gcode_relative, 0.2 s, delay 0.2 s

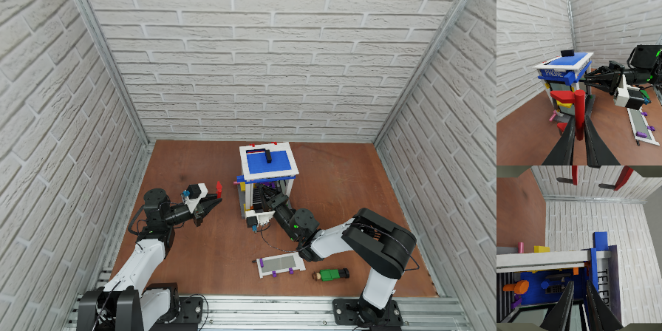R 330 20 201, 80 58 12, -10 -7 99, 17. L 278 167 223, 50 -86 -11, -87 -49 -11, 11. Camera -121 68 897, 62 0 -78, 1 -100 1

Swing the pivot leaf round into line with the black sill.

T1 G91 G1 X0.0 Y0.0 Z0.0 A0.0 B0.0 C0.0 S16.6
T2 G91 G1 X-0.1 Y4.0 Z-11.1 A-0.4 B0.7 C0.2 S0.0
